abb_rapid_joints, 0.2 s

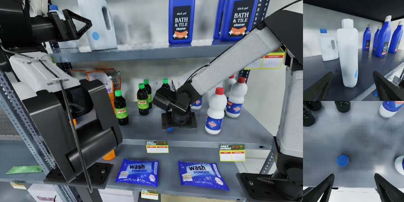R joints 65 101 56 -28 32 55, 231 -31 55, 59 0 -81, 6 -100 5, 91. L joints 57 32 45 37 80 -50, 186 289 463, 88 -46 13, -46 -89 1, 91. Camera -255 11 420, 89 13 -45, 12 -99 -5
T_ROB_R: MoveAbsJ [64.8,100.8,56.4,-28.2,32.3,55.2], vmax, fine, tool0;
T_ROB_R: g_MoveTo 91.2;
T_ROB_L: MoveAbsJ [56.6,31.7,45.3,36.6,80.4,-50.3], vmax, fine, tool0;
T_ROB_L: g_MoveTo 90.9;

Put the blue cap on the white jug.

T_ROB_R: MoveAbsJ [63.4,104.0,61.5,-30.0,27.2,52.9], vmax, fine, tool0;
T_ROB_R: g_MoveTo 92.2;
T_ROB_L: g_MoveTo 92.0;
